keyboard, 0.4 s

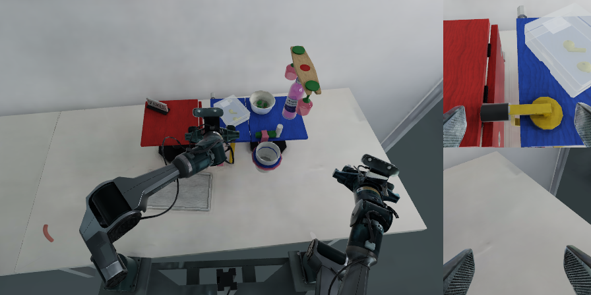R 415 662 339, 41 55 73, 88 -2 -47, 80. L -24 687 513, -4 64 77, 100 1 5, 95. Camera 916, 1 84 54, 100 -1 0

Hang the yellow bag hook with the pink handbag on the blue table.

-
